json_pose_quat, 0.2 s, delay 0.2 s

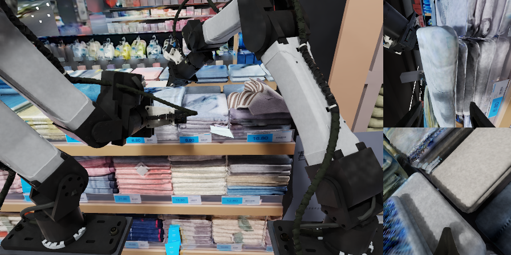R 499 121 122, 33 69 -65, 71 -63 -31, 0. L 302 145 113, 97 -1 -26, -26 3 -97, 60. Camera -258 -29 347, 89 9 -45, 8 -100 -5
{"right": {"position": [0.499, 0.121, 0.122], "rotation": [0.293, -0.853, -0.311, -0.299], "gripper": 0.000}, "left": {"position": [0.302, 0.145, 0.113], "rotation": [0.434, -0.548, 0.574, -0.427], "gripper": 0.060}}

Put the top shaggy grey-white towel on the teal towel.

{"right": {"position": [0.494, 0.119, 0.111], "rotation": [0.284, -0.861, -0.311, -0.284]}, "left": {"position": [0.319, 0.146, 0.119], "rotation": [0.455, -0.529, 0.551, -0.458], "gripper": 0.061}}
